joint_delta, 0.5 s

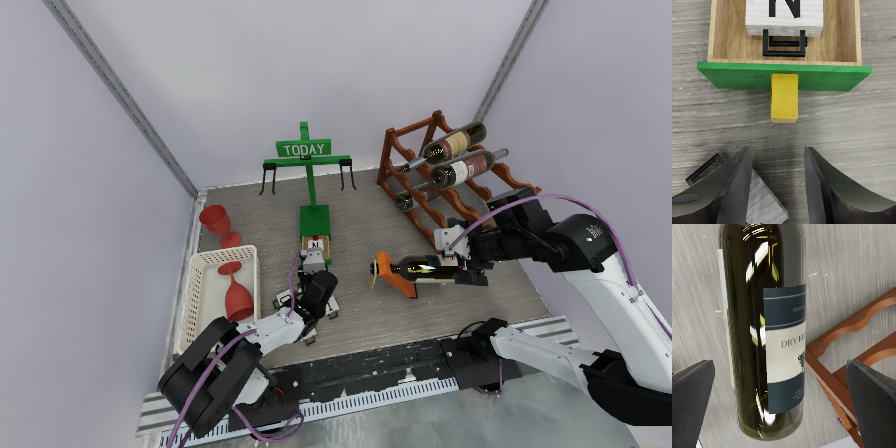R joints 20 61 80 -80 -19 -59, 186 -210 263, 32 47 -82, 95 -18 27, 87. L joints -47 85 26 20 -35 -24, 286 127 36, 85 -7 -52, -8 -100 0, 32. Camera -27 107 824, 53 -8 -84, -17 -99 -1

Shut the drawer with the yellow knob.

R500500500500500500501 L512526513535511517499
